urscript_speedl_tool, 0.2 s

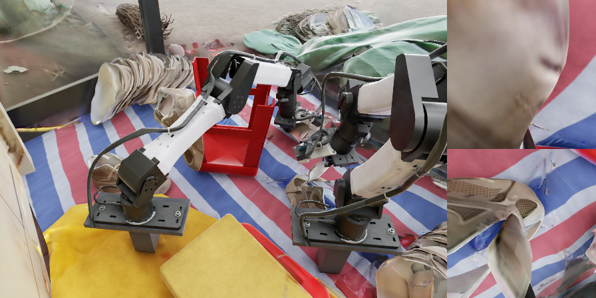R 275 567 594, -9 95 30, -19 -31 93, 4. L 225 653 858, 19 95 24, -37 29 -88, 10. Camera 734, 0 66 75, 100 0 0

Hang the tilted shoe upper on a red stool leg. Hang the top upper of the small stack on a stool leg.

speedl(in_tool([-0.001, 0.016, -0.010, 0.01, 0.01, 0.00]), a=5) # right
rq_move(255) # right
speedl(in_tool([-0.013, 0.016, 0.022, -0.06, -0.01, -0.01]), a=5) # left
rq_move(255) # left
